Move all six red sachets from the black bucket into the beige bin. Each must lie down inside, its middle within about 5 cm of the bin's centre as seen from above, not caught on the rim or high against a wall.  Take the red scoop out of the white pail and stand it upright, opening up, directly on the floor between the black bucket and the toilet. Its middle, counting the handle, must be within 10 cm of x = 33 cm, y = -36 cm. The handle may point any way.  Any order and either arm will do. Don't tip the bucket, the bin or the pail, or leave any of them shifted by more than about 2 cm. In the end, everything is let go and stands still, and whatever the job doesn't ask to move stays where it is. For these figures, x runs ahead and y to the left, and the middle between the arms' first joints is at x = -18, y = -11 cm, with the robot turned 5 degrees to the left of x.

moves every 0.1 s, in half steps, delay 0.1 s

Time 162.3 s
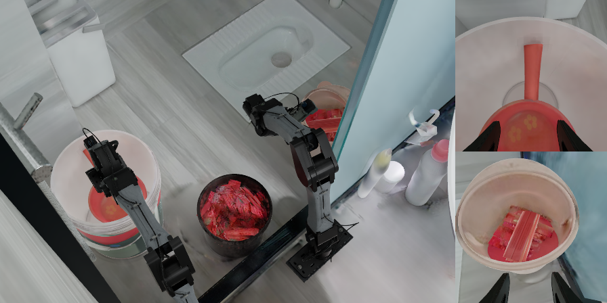C562 R568891473574557535539505408043 L409870431463577552582500558057

R497492506 L463520543504504503500
R499494506 L466510540506504503500
R499496506 L467508536506504503500
R499496504 L469512530504504503500
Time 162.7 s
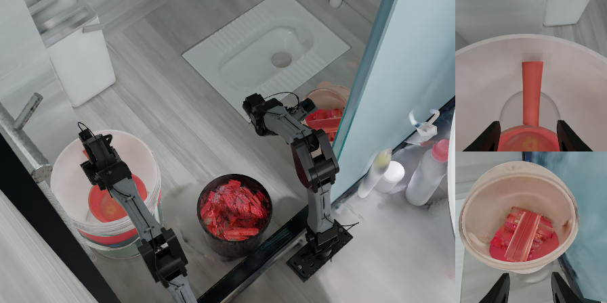C562 R568890473574557536540505409043 L404873438462575554582500557057

R499496504 L472514524
R499496504 L477512519
R500498502 L480512515
R500498502 L480510513502504500500
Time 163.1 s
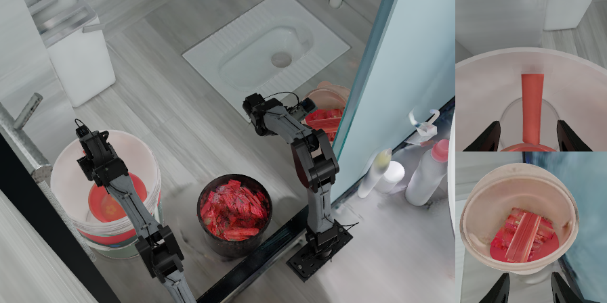C562 R568890473574557536540505409043 L401875442462574556583500556057

L480512513
L480514513
L484512512
L489510506
